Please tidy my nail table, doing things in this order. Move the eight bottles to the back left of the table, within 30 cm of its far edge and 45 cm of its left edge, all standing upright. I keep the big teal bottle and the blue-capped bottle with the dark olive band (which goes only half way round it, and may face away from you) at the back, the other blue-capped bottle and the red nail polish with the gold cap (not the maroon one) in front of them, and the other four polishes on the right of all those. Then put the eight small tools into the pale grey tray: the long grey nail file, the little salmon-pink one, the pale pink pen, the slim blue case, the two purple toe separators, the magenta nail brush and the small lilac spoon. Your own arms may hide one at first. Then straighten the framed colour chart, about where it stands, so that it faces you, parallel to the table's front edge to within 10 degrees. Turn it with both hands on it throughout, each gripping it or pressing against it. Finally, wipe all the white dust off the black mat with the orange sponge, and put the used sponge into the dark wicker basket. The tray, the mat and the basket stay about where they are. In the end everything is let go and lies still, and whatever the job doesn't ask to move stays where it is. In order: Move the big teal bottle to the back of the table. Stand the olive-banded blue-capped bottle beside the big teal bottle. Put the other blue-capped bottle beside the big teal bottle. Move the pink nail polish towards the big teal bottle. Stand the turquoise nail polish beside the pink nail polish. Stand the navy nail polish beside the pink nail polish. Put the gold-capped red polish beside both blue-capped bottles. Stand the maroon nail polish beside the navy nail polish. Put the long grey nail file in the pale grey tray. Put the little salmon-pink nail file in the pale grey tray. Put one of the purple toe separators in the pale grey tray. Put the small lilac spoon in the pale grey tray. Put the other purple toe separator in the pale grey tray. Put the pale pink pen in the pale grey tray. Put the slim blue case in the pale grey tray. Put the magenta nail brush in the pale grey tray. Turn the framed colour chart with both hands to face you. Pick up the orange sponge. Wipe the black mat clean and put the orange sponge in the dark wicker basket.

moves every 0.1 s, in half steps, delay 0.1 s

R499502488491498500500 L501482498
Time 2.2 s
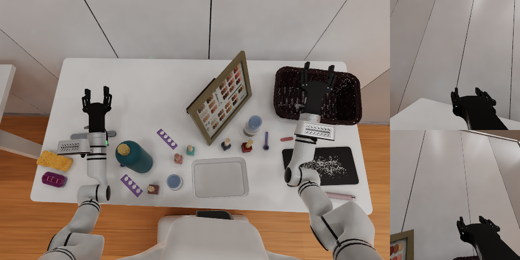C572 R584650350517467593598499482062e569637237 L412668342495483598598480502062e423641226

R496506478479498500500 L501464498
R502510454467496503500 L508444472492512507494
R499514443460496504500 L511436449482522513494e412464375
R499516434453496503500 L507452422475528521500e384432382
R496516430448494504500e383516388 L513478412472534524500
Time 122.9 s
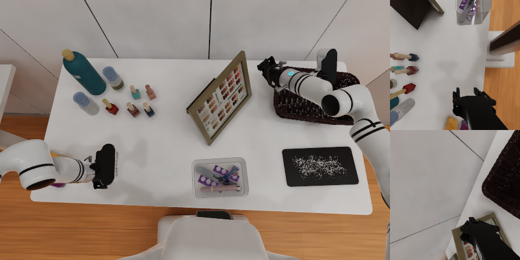C572 R546672363466564569528577442000e592610257 L421691275501600509504509400052e386571250

L366502497504510502500
L367500500504508500500
L368502498504508500500
L368502498504506500500
L379504490502504501500
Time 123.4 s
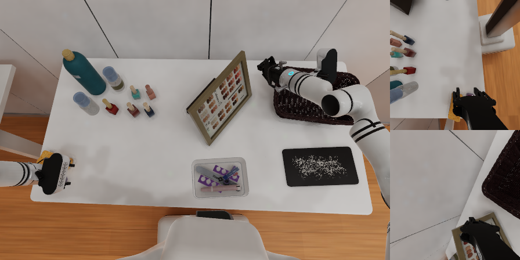C572 R546672363466564569528577442000e592610257 L384691276502599513485513402052e381566235

L394508487500504500500
L419508491501504498500
L438506494501502498500
L472504497
L496504500
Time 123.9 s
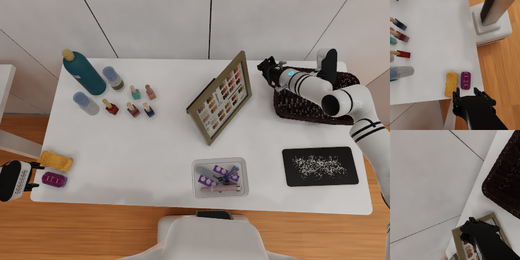C572 R546672363466564569528577442000e592610257 L361692274502599514478514403052e378574227

L506502501
L505500503
L505500503
L504500505
L503500504
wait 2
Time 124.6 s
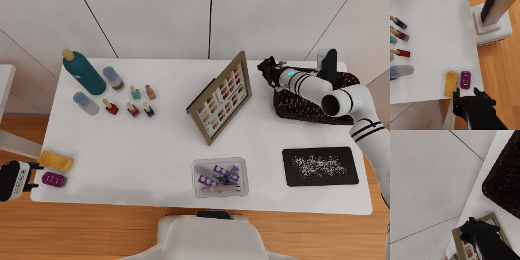C572 R546672363466564569528577442000e592610257 L361692274502599514479514403052e377576227

hold
L510514498
L520530497500504500500
L522548493498506499500
L517558493
L509558496
L504556497
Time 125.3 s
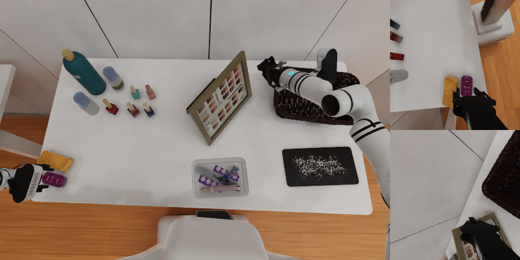C572 R546672363466564569528577442000e592610257 L364701274503599514477514404052e377581228

L501540498
L501526498
L498512499500502500460
L498504499500502500460
L501502498500500500460
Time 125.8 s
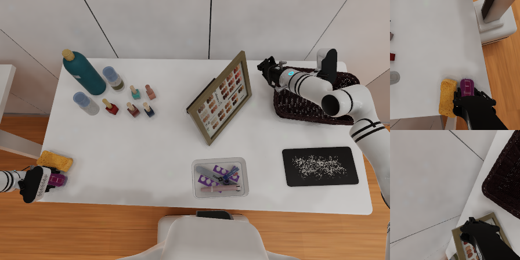C572 R546672363466564569528577442000e592610257 L365709274503599514477514404044e378588230

L499502497500500500460
L499500497500500500460
L499480497
L499462497
L496450500
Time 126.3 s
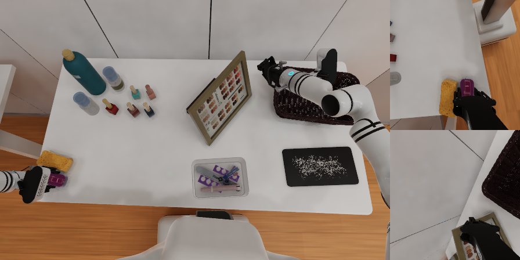C572 R546672363466564569528577442000e592610257 L365707273504599514477514404044e378587229

L496448500
L496468500
L495488502
L498498499
hold
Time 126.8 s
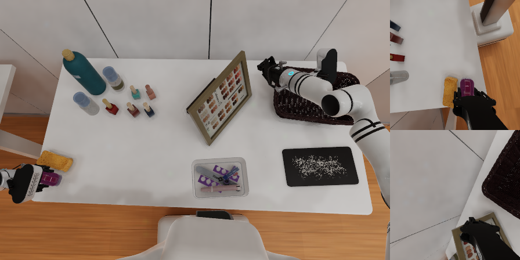C572 R546672363466564569528577442000e592610257 L365700273503599514477514404044e377579228

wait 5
L520494501
L542492502500498500490
L579486501497498501490
L605480503497496501490
L623474511500500500490
L623472511502500501490
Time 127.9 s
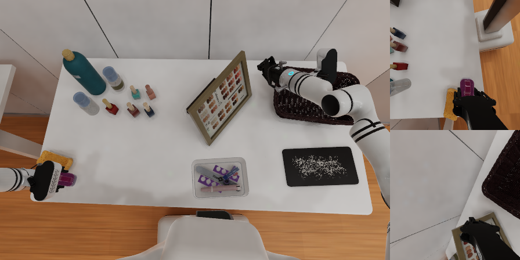C572 R546672363466564569528577442000e592610257 L383697273503599512484512402044e379572232

L628472511502502501490
L629472512500504500490
L631476508500504500490
L632478507500500500490e518536552
L633482505498500499490
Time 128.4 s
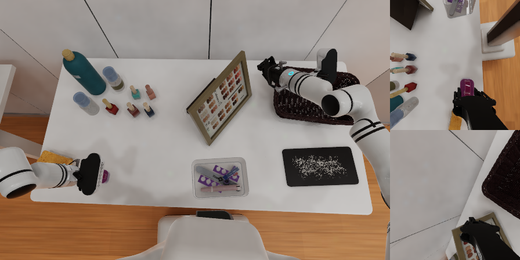C572 R546672363466564569528577442000e592610257 L414690274501599512490512401044e385568245

L632486502498498499490
L637488502498500499490
L639490503498500499490
L640494501498498499490
L638498500498498499490
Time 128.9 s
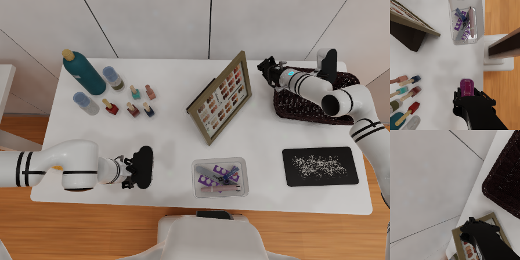C572 R546672363466564569528577442000e592610257 L447687275500599510497510401044e400580265

L636500499498498499490
L636500499497498501490
L636500499497498501490
L637500498498496499490
L632502498498494499490
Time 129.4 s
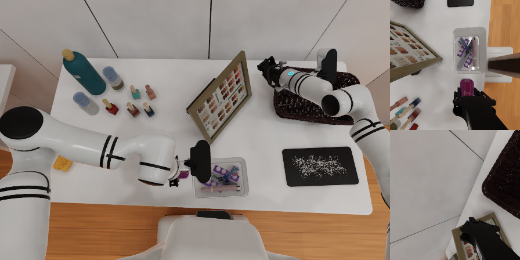C572 R546672363466564569528577442000e592610257 L481687276500600508503508400044e430589279

L631504497497496501490
L592532497
L555562495500498500490
L518572496
L506570494
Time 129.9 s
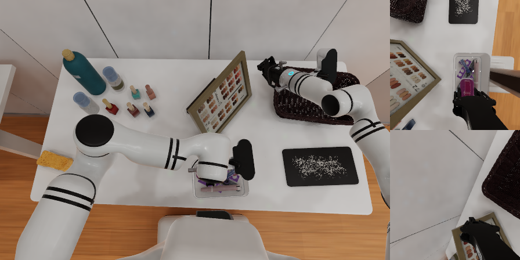C572 R546672363466564569528577442000e592610257 L504694277500600507507507400044e454595277

L500554496
L500536496
L501518498500500500514
L499508497500500500508
L501502498500502500506
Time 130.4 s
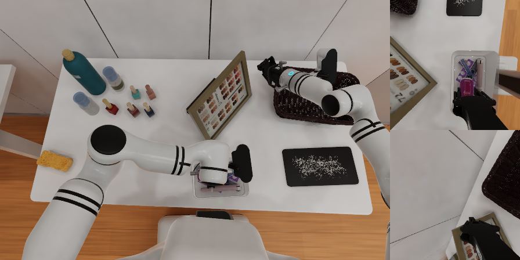C572 R546672363466564569528577442000e592610257 L504704276500600507507507401049e455601275

hold
hold
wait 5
L500480500
L500458500
L496420512504496500460
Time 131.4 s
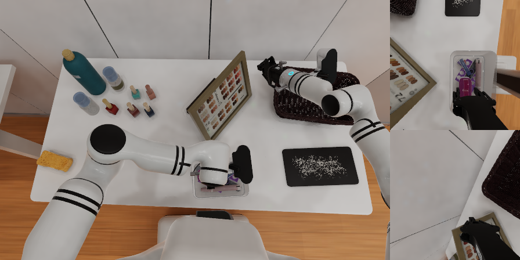C572 R546672363466564569528577442000e592610257 L504702275499600507506507400052e456599276

L491396522511492501460
L477424551529484504461
L465462574544476507480
L458482580547476509495
L462488577547476509500
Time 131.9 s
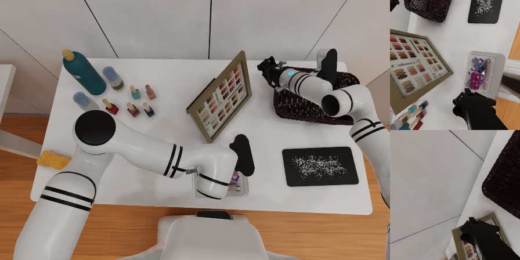C572 R546672363466564569528577442000e592610257 L498686287493596529522530407000e457590278

R493512514 L461490574547474509500
R488524527 L463490573547474509500
R479532541 L464490572545474510500
R477538549 L464490567543476509500
R475534543 L473492551533482506500
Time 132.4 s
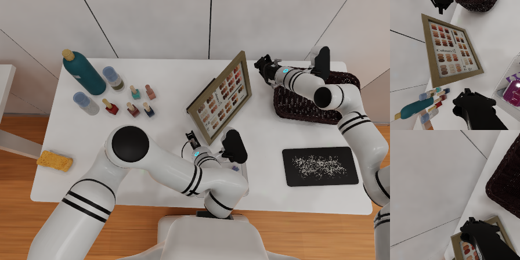C572 R544676368466564569530576443000e586611261 L489683305476577559538563432000e466593274

R475530534 L482496534522488505500
R483516518 L492498516510494503500
R487506502498504504500
hold
hold
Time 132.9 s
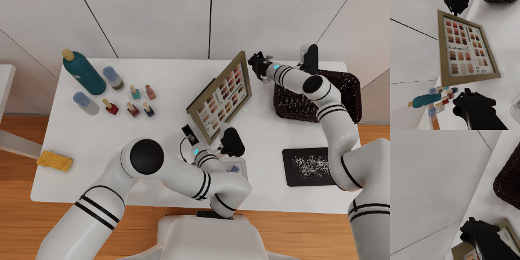C572 R540682375466564569528577442000e570611268 L485682313467565569541575448000e471598270

R504500500
hold
hold
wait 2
R492500489 L511500510
R484500478 L518500521
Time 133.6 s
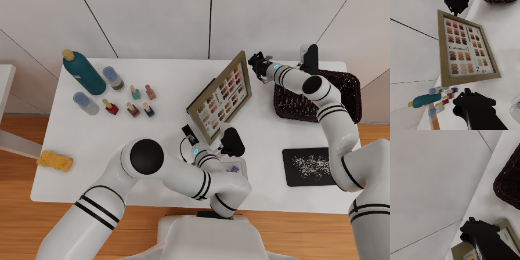C572 R540682375467564569527577442000e571611267 L485682313467565568541575448000e471598270

R484502475 L520500522
R488500480 L517500518
R487500482 L517502516
R486500484 L517502516
R489500487 L515500510
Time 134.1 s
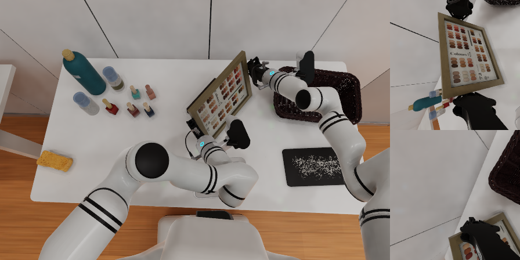C572 R537682370468564570527577442000e578613263 L488682318466565568541575448000e473598269

R484502492 L516498508
R481502492 L514498507
R481502492 L514498507
R480502491 L514498507
R480502491 L514498507
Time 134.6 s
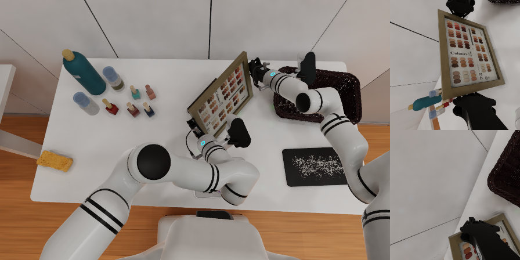C572 R538682370468564570528577443000e580613263 L488682318465565567541575448000e474598268

R481502492 L514498507
R480502494 L514498507
R485502490496500503500 L511498513502506496500
R490502485496502503500 L507498517502512496500
R491502482499502502500 L502496522502514496500
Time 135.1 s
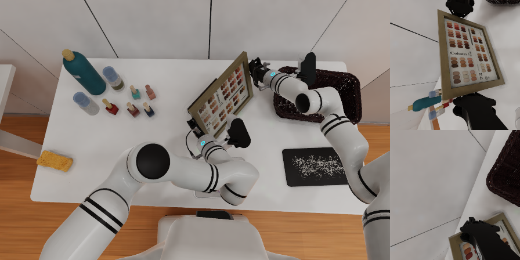C572 R539682369469564570527577442000e580613262 L488683318467566568540575447000e473598269

R494502481499504502500 L500496525504516497500
R497502480500504500500 L499494527503518499500
R498502478500506500500 L499496527501518498500
R500502475499508502500 L498494530501520498500
R499502472499508502500 L495494531503522499500
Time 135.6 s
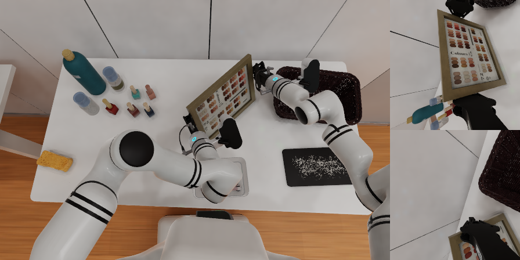C572 R542682366475564573522577440000e584616258 L486683322476566571533575442000e466595273

R498502470499510502500 L495494536503524499500
R497502467499510502500 L495496536501526498500
R495500466499512502500 L496496537501528498500
R495500466500512504500 L498496538500528500500
R494500465500512504500 L500496538500528500500
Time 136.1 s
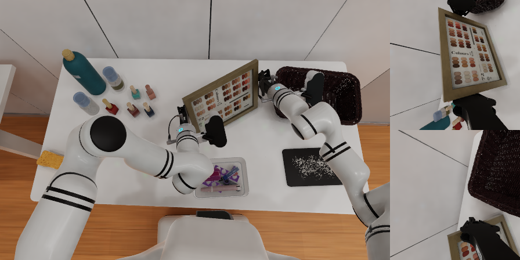C572 R547682359485565575515576437000e585623250 L483682330490566575520575437000e454590278

R493500462500514504500 L503496538501528498500
R487498464501512503500 L503498533500528500500
R486498466500512504500 L506498532500526500500
R485498469500510504500 L509498530498524499500
R481498472500508504500 L510498528500524500500
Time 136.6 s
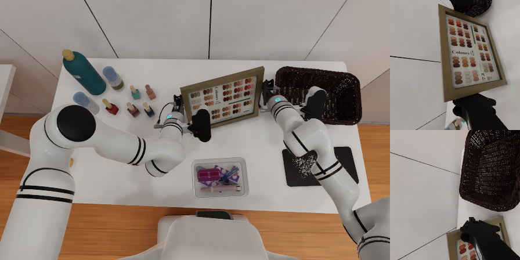C572 R551683350496565576506576436000e582630242 L481682339506566575505575434000e443586280

R480498474500508504500 L510498523500522500500
R478496477500508504500 L512498520500520500500
R477498479500506504500 L513498518500518500500
R476498481502504505500 L513500514498516499500
R477498483502504505500 L512500511498516499500
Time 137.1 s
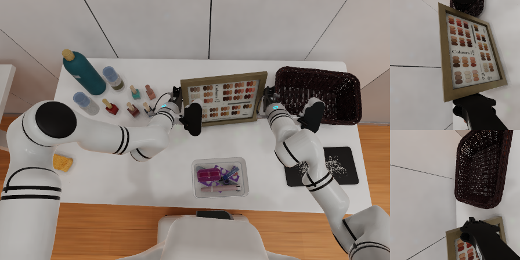C572 R552683344504565576499576435000e578634238 L481682345517566573494575434000e437584280

R476498485501504503500 L513500509500516500500
R475498491e499498506 L512500504500510500500
R475498496e507494508 L511500497
R477496501501494503500 L513502493
R477496501500496504500 L513502493
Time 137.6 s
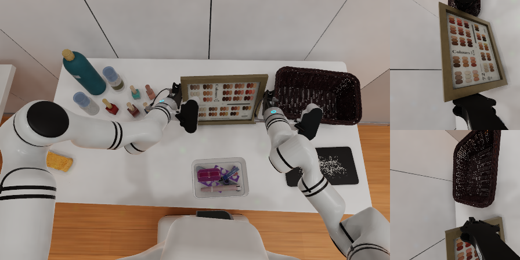C572 R552683342507564576497576436000e577635236 L481682348521566572490575435000e434583280

R477496501 L513502493
R477496501 L513500493
R477496501502496505500 L513500493
R477496501502496505500 L513500493
R493496501 L496502495
R509496500 L478502495
